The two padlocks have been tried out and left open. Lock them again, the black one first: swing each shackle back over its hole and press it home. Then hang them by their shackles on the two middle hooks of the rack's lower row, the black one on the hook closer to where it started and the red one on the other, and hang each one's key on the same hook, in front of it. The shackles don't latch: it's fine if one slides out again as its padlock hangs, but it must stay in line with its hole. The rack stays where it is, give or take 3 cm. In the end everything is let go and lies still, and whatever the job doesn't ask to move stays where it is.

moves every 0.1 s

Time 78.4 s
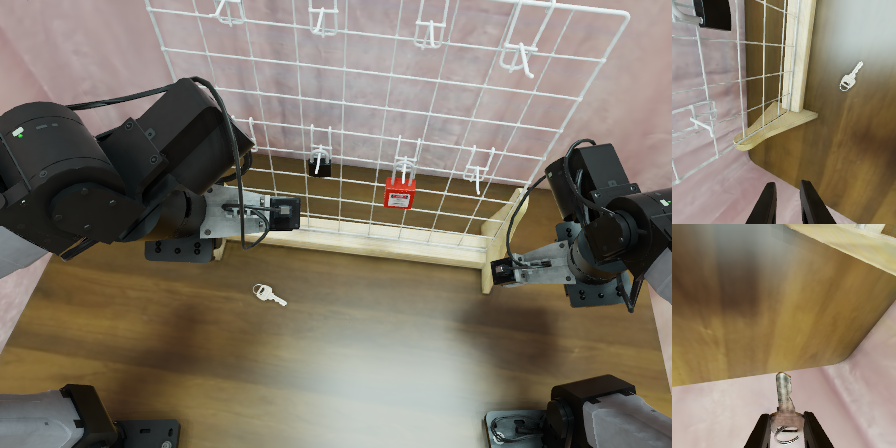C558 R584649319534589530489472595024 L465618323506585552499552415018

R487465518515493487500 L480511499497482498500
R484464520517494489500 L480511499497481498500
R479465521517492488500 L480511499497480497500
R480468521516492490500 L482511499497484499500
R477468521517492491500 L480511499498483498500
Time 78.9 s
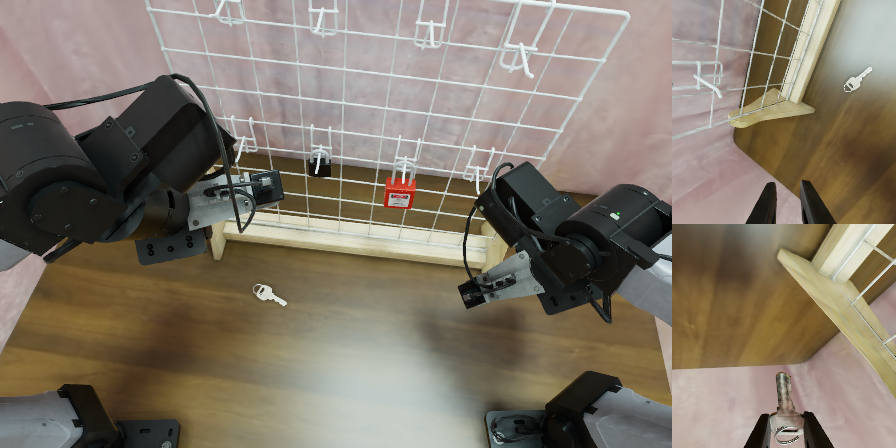C558 R574645320537583541466471589024 L461617323503585553520552417018

R474466521518491491500 L480512499498481498500
R474468520517492493500 L482512499497484499500
R471469520517491494500 L481511500498482498500
R468468519518490493500 L480511500498481497500
R471470518517491495500 L482511500498483498500
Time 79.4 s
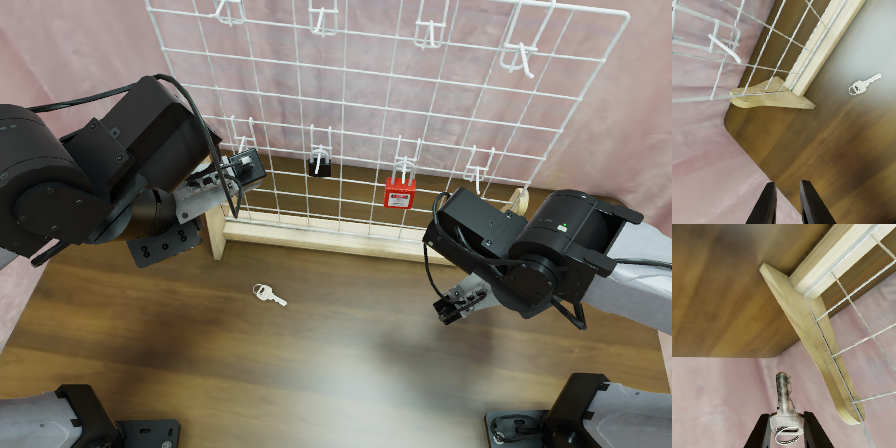C558 R562641322537576554444471578024 L456617323499584554542550424018

R467470518518490495500 L482511500498482498500
R465469518518488495500 L482512500498481498500
R468471517517490496500 L483512500497484499500
R464471517517489496500 L482512500498482498500
R460469517518487495500 L481511500498480497500
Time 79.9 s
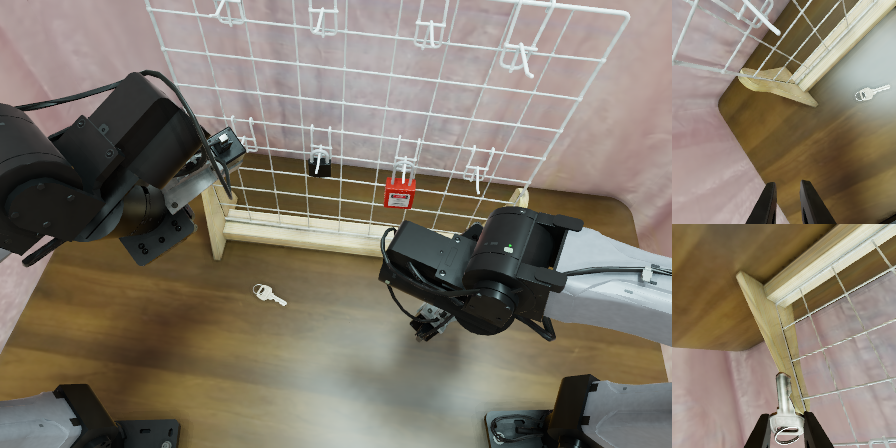C558 R551639322533569565428474565024 L453617324495584555559546434018

R464471516517489497500 L483511499498484499500
R462469516518487496500 L482512499498482498500
R458467516518484495500 L481512499499480497500
R449463517519480492500 L479512500499477496500
R446461517520479492500 L479512500499476496500
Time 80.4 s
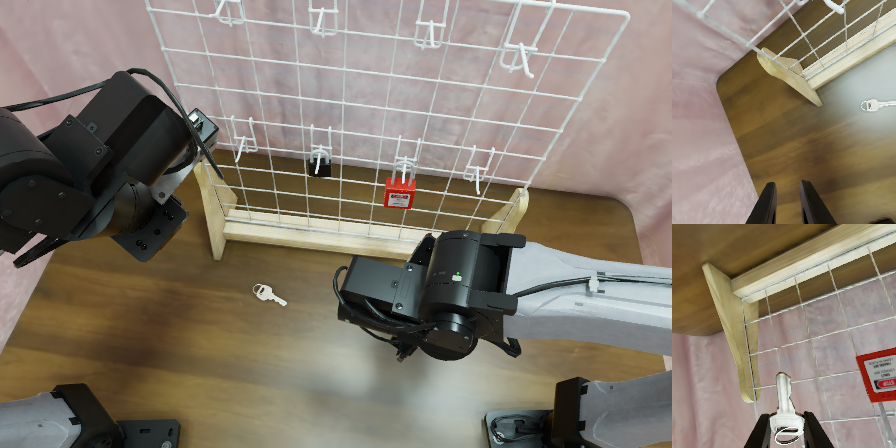C558 R540636322527561575415479548024 L449617324492583555574542448018

R459464517518486496500 L483512500499482498500
R462463517518487496500 L484512499498483499500
R464463516518488496500 L484512499498484499500
R464463515517488496500 L484511500498484499500
R466464516517490496500 L485512500498485500500
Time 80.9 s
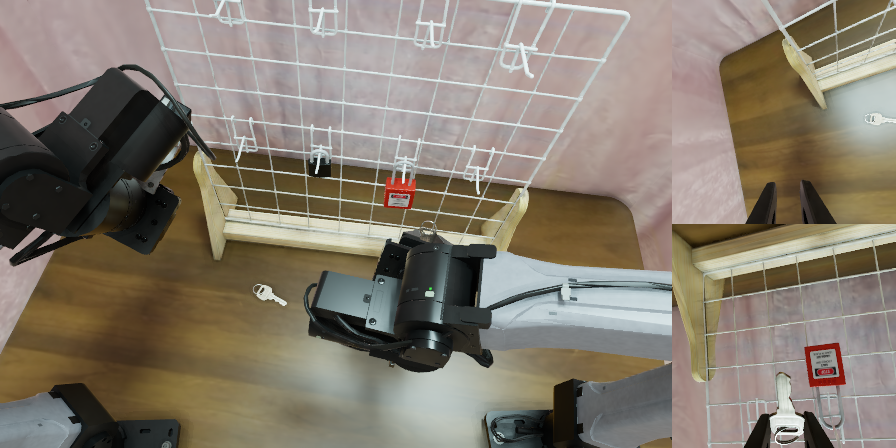C558 R529631324519551584404490527024 L446618325487583554587535466018

R470465517516492497500 L486512499498486500500
R473466517516494498500 L486512498498487501500
R475467515515495500500 L486512498498489501500
R478469514514497502500 L488512498497491503500
R481471515513499504500 L487512498497491502500
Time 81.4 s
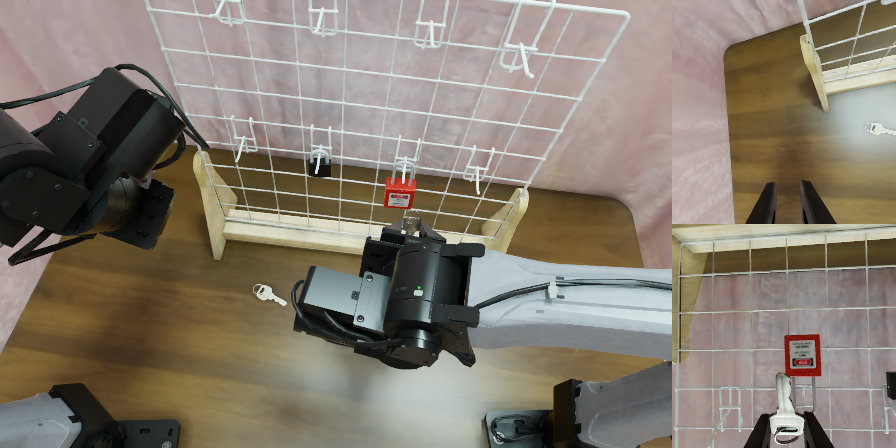C558 R525629326516545588402498519024 L444618326485583554592532476018

R485472517512502505500 L487511499498490502500
R487473518512504506500 L487512499498489502500
R488473518512504507500 L487512498497490502500
R491474517512504507500 L488512498497493503500
R491474515512503507500 L489511498496495504500
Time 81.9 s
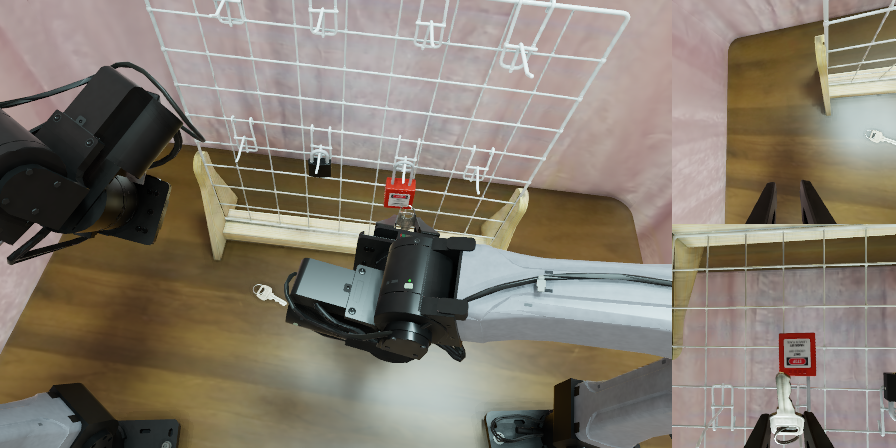C558 R523629328517545588402500519024 L443618326483583553595529485018

R490474513512503507500 L491511497496497504500
R490474513512503507500 L491511497496497505500
R490474513512503507500 L492511497496497505500
R490474513512503508500 L492511497496498505500
R492478511510502507500 L493509498497498504500
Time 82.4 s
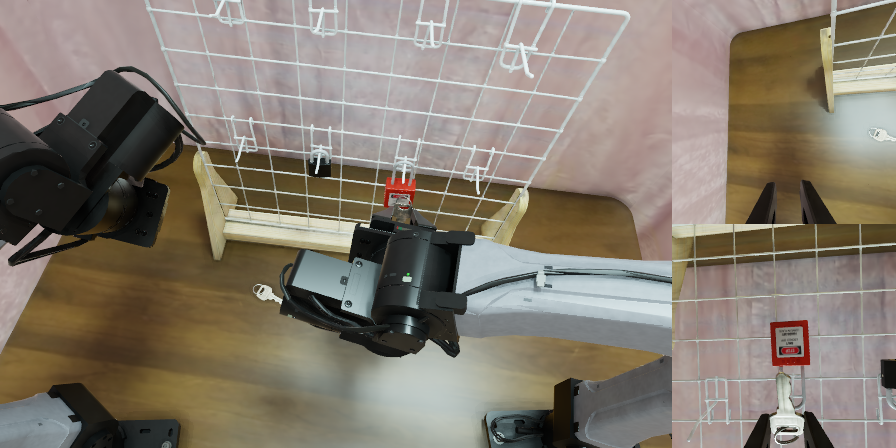C558 R522625330517541590402495521024 L442620325481583552595530487018

R495484507508502504500 L495507499498499503500
R498490504505501502500 L497504500
R499495502503501501500 L499502501
hold
hold
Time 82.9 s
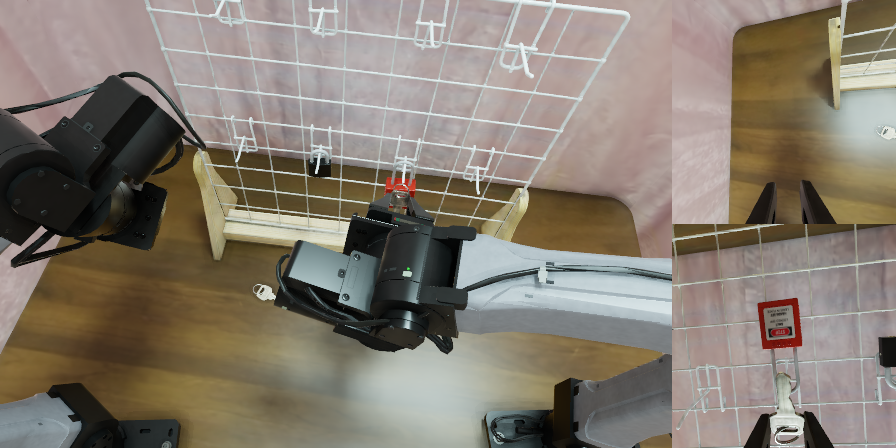C558 R521622331517536592403491521024 L441621325479584551594531488018

hold
hold
R500503502499501499500
R499504504
R499504505499502498500
R498503505
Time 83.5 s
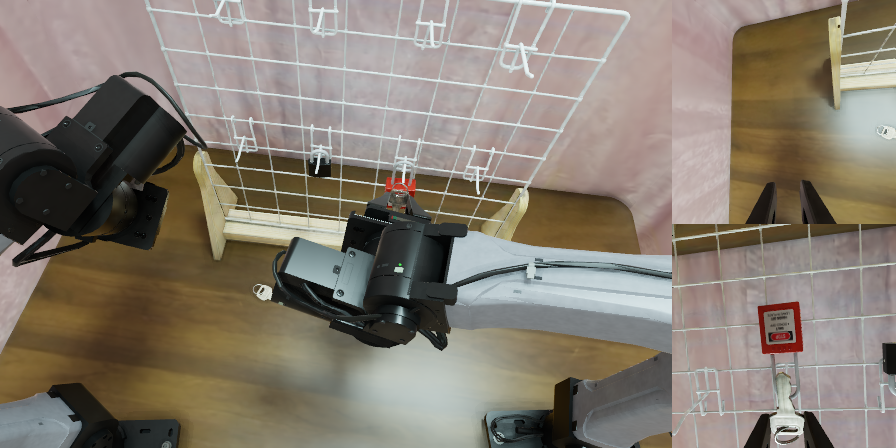C558 R520623333519536591403493523024 L441621325479584550594532488018

R498502503
R500502502
hold
hold
hold
